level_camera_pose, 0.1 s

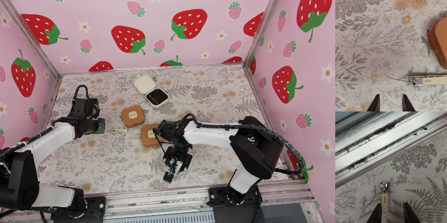R 10 797 245, -19 92 -34, -91 -5 40, 30. L -331 767 441, -2 87 50, 100 4 -2, 28. Camera 849, -2 83 56, 100 2 0
R502699311481592466409495540030 L417692360498587550600504498028

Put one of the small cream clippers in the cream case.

R504701309485592464408500538030 L419690361502585552600500497029
